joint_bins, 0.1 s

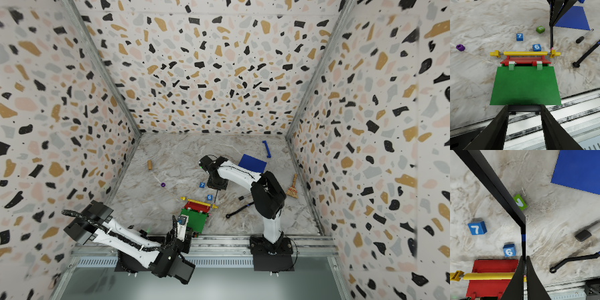R joints 47 109 85 -62 4 60, 262 -44 77, 9 -1 -100, -24 -97 -1, 4. L joints -114 81 42 -61 -49 -104, 49 94 90, 74 -19 -64, -24 -97 1, 47. Camera -133 -52 872, 64 -3 -76, 0 -100 4

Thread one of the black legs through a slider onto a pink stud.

128 128 127 128 128 129 0 128 128 128 128 128 128 8
